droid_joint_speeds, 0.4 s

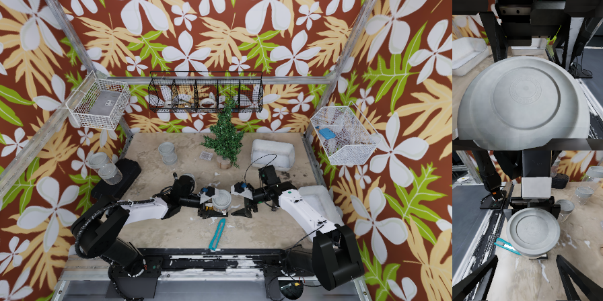R joints 18 73 45 -35 -56 -57, 207 -88 163, -2 87 -50, 100 1 -4, 91. L joints -39 91 36 24 46 22, 216 -30 124, 0 -93 -36, -100 0 0, 74. Camera -119 -57 906, 63 0 -78, -1 -100 0

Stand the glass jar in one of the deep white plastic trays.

[0.18, 0.04, -0.07, 0.32, 0.10, 0.25, 0.00, 0.00, 0.00, 0.00, 0.00, 0.00, 0.00, 0.34]
